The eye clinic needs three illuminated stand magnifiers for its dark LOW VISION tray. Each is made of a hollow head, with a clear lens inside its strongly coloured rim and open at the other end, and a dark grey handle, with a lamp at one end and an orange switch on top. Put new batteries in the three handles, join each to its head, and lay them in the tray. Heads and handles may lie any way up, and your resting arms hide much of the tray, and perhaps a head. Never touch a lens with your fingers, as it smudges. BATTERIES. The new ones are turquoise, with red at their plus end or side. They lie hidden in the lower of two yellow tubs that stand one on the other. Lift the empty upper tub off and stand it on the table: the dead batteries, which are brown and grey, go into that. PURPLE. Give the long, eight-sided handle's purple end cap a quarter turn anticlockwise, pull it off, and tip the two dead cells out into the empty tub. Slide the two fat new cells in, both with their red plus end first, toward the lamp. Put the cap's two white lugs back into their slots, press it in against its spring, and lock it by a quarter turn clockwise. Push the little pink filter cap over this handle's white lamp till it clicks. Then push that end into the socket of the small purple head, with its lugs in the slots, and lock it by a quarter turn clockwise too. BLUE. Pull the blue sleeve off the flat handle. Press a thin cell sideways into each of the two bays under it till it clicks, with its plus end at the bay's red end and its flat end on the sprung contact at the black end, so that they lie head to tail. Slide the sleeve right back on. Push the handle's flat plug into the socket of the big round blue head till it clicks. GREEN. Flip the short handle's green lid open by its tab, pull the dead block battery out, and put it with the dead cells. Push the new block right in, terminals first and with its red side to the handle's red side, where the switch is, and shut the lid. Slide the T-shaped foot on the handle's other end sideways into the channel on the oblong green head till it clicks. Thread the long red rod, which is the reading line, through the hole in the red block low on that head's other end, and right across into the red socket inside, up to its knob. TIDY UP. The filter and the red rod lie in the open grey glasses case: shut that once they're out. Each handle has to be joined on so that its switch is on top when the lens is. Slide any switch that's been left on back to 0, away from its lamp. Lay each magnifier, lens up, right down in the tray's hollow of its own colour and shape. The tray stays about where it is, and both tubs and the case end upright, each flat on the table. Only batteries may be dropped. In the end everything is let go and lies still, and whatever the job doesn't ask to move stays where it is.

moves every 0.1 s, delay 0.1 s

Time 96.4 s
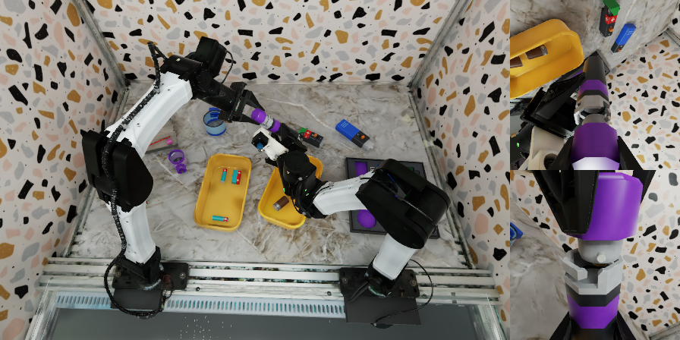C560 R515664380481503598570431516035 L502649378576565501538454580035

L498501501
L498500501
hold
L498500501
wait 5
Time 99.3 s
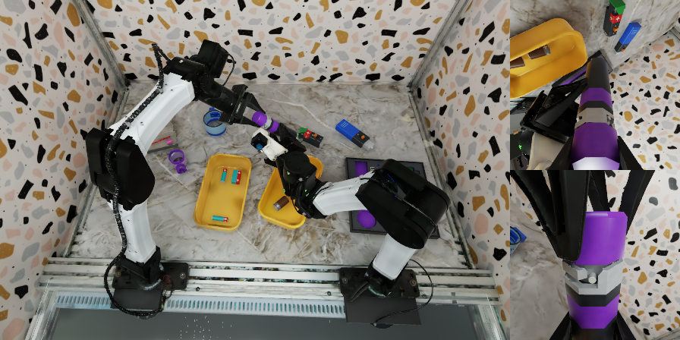C560 R513663379479502598570431517035 L503652378577564498540455580035

R478459494510490512490 L511517500498500504490
R478460494510490512490 L510516500498500504490
R478460494510491512490 L510516500498501504490
R479460494510491512490 L510516500498501504490
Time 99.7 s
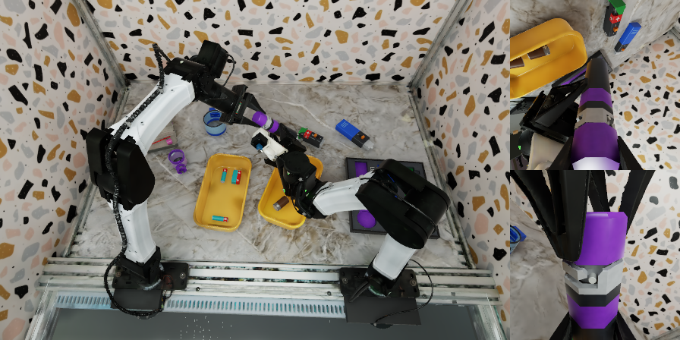C560 R514663379479502598570431517035 L503652378577564498539455580035

R479459494510491513490 L510515500498501503490
R478458494510490513490 L510514499498500503490
R478458494511490513490 L510514499499500503490
R478458494511490513490 L510514499499500503490
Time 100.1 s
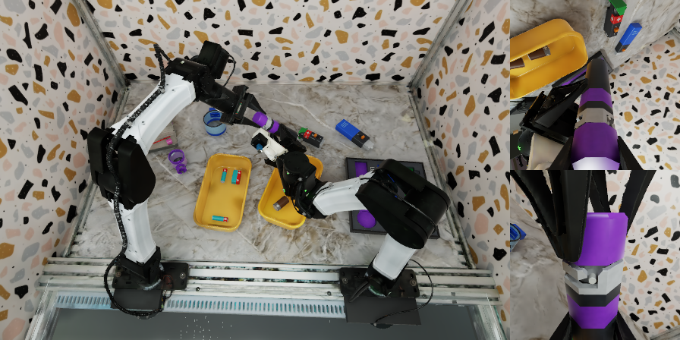C560 R514664379479503598570430517035 L503653378577564497540456580035

R478458494510490513490 L510514499499501503490
R479459494510490513490 L510514499499501503490
R479459494510490513490 L510514499499500503490
R478458494510490513490 L507515498505506504490
R478457494510490513490 L505517498511511505490
R478457494510490513490 L505517496520520507490
R478457493511490514490 L506518495526527508490
R478457493511490514490 L506517495530532509490
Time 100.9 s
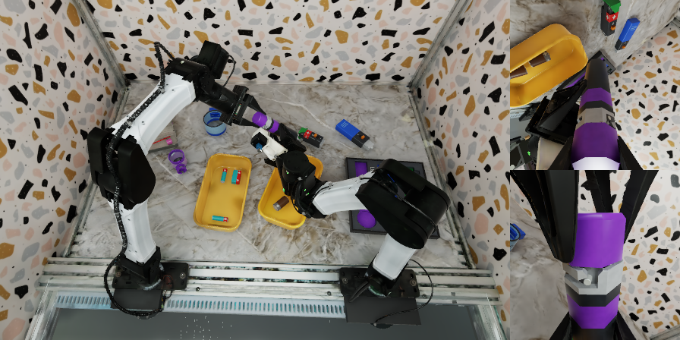C560 R514664380480503598570430517035 L503652378576564498547447570035

R478458493510490513490 L506518496531534510490
R479460492510490513490 L507519496532536511490
R480461492510490513490 L507521496533537512490
R481463492510490512490 L507522495534538512490
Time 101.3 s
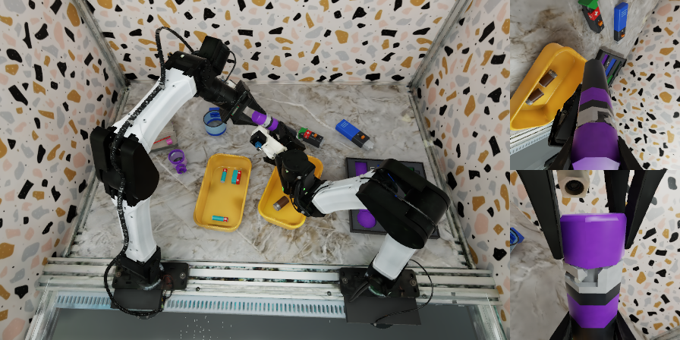C560 R513662380480502598571431516035 L503651378574567497564432535035

R481464491509490512490 L508522496534538512490
R481464492509490512490 L509522496534538512490
R482465492509491512490 L510522497534538511490
R484466493509491511490 L510522498533537511490
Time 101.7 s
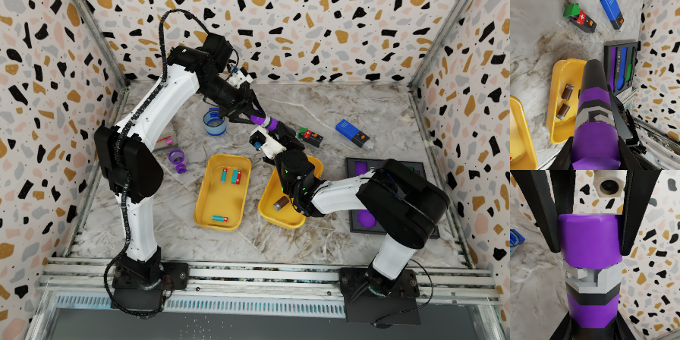C560 R512662380479502598571431516035 L502650378569572497572431490035

R486468494508492511490 L511521499533537511490
R491475496507494509490 L511519499527531510490
R496482498505496507490 L510516499523525509490
R499488499503498505490 L508514500516518507490
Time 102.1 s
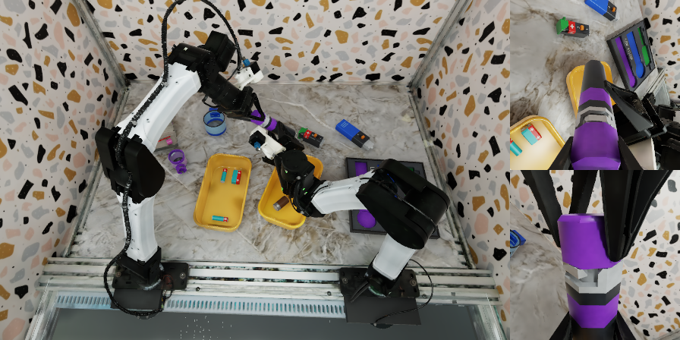C560 R512662380479501598571431516035 L502650377565576499565443451035

R503493500502499503490 L506512500511512506490
R505498500501501501490 L505509500505506504490
R508503501500502500490 L505507499501501503490
R510506502499503499490 L504506499499499503490
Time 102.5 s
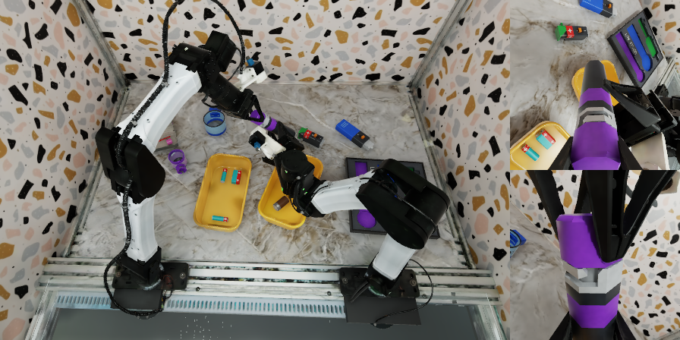C560 R512662380479502598571431517035 L502651377564577500561448440035

R512509502498504498490 L504505499498497503490
R512508502498503498490 L504505499498497503490
R511508502498503498490 L504505499499498503490
R511508502498503498490 L504505499
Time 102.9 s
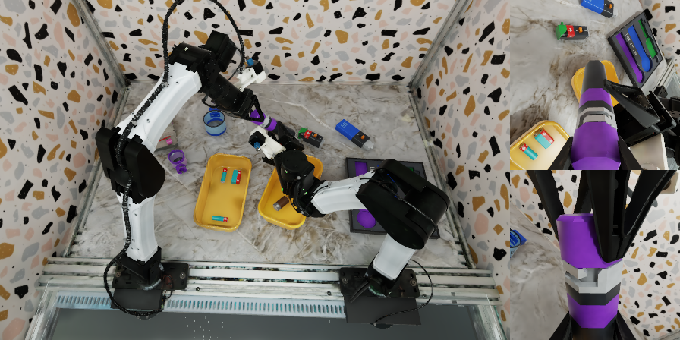C560 R512662380478502598570431517035 L502651377564577500562448442035

R511508502498503498490 L504505499
R511508502498504498490 L504505499
R512508502498504498490 L504505499
R511507502499503499490 L504504499
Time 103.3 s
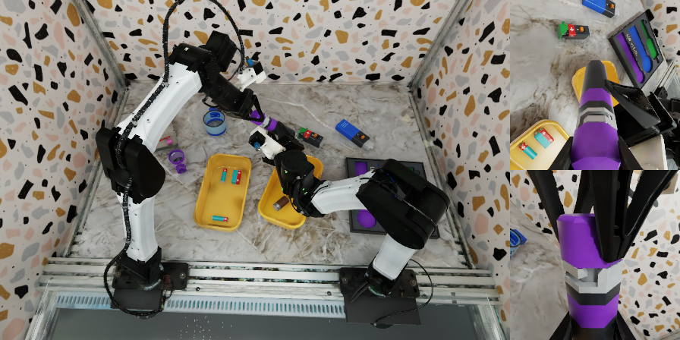C560 R512662380478502598570431517035 L502651377564577500563448443035

R511507502499503499490 L503503499
R510506501499503499490 L502503499
R508505501499503499490 L501503499
R506505501499503498490 L500503500
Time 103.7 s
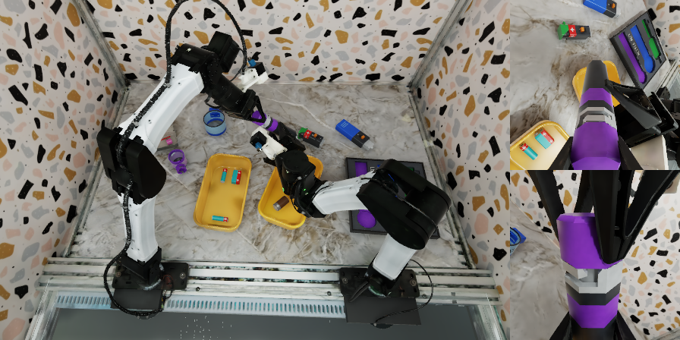C560 R513662380479502598571431517035 L503651377563578501564449442035

R505505501 L499502500
R504504501 L499502500
R504504501
R504504501
R503504501
R503503501
R502503501
R502503501
R502503501
R502503501
R501502501
R501503501
R501502501
R501502501
R501502501 L498501500499500500515
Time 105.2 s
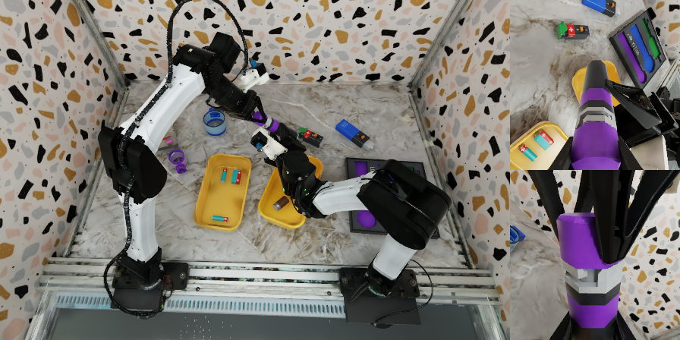C560 R514663379480503598570431517035 L504652377563578501563449442035

R501502501 L498501499499500500515
R501502500 L498500498499500500512
R499504500 L500495500
R498504500 L496489498501501499500
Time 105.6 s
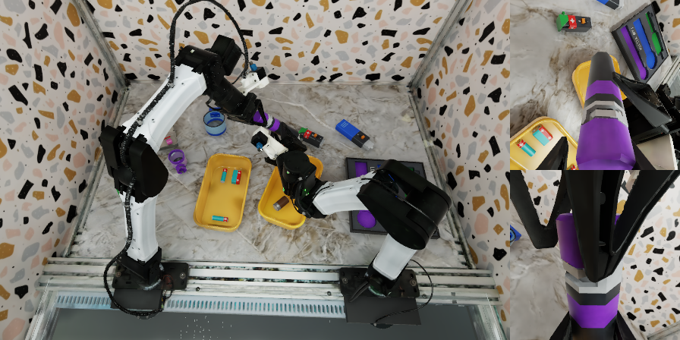C560 R514662380481502598570430515035 L503654376561579497565449444048

R498505500 L492485495
R498504500 L485475496502502499500
R498504500 L480467498503502498500
R498504500 L472467507508503500500
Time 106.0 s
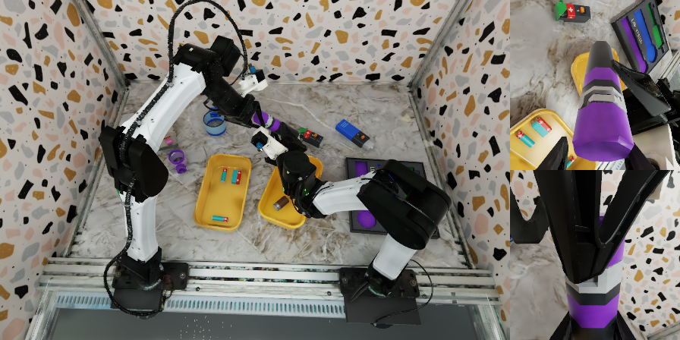C560 R514662380481502598570430515035 L500652374559581494565449444048

R499504500 L467477511511505502500
R499504500 L458500515513508507500
R499504500 L450516520516510512500
R499503500 L441527523517510515500
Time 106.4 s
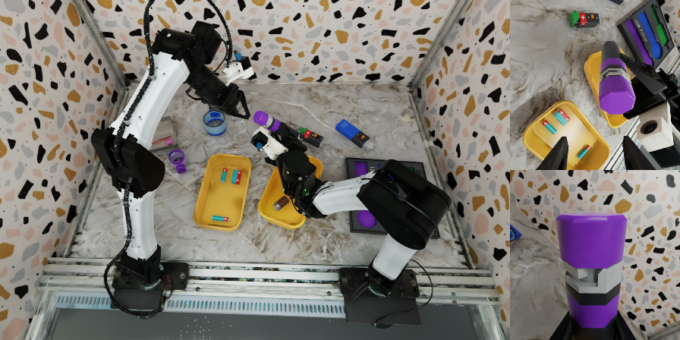C560 R514663380481502598570430515035 L490648378556583499564456438048

R499502500 L436529524519511517500
L435522526522512517500
L435514528525512516500
L435509529526512516492
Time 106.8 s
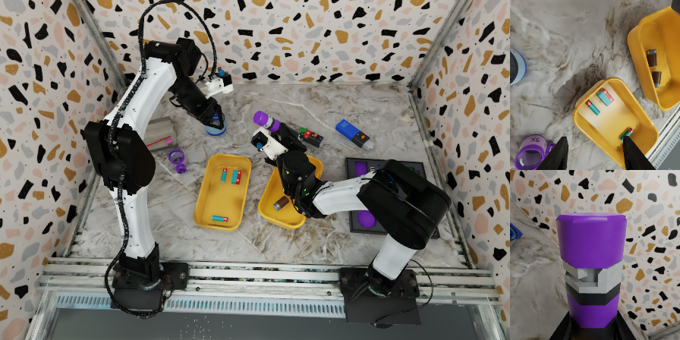C560 R514663380481503598570430515035 L470664384540592499565471430048

L434510530525512517492
L434512531525512518488
L434513532524512519492
L434513531524512519489
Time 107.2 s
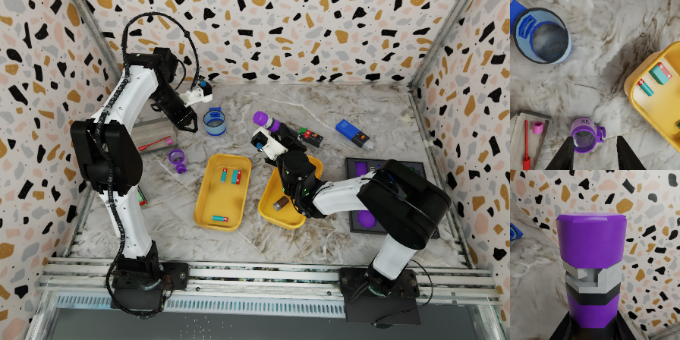C560 R514663380481503598570430516035 L449675389526596508560491420036

L433510534525511519493
L437509532524510518493
L441508531522508516500
L457506526519505512500
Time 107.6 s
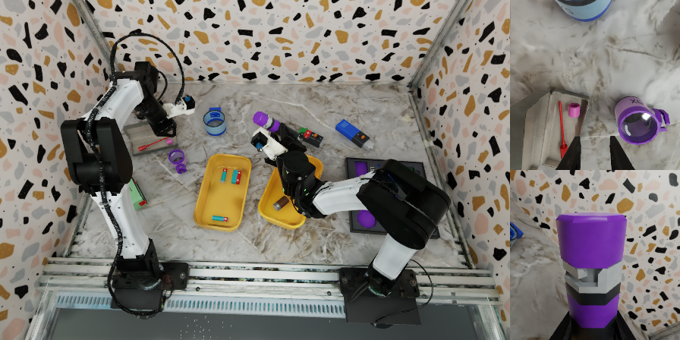C560 R514663380481503598570430516035 L430688394512598517552509415025

L471506521515503508500
L486503515511502504500
L494499512508501502500
L496494511508499501500
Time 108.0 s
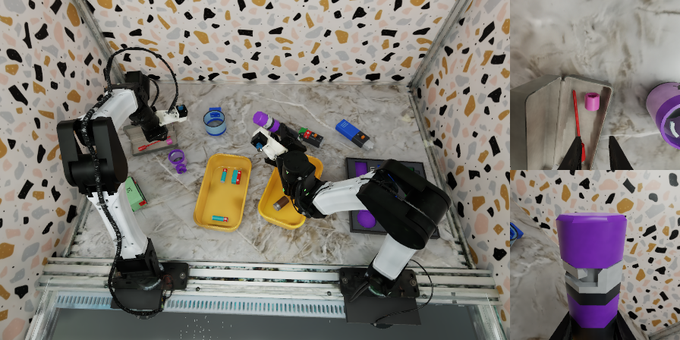C560 R514663380481503598570430516035 L422695396506597523547517413024

L496493510507499500500
L496492509506499500500
L497490509506499500500
L497490509506498500500
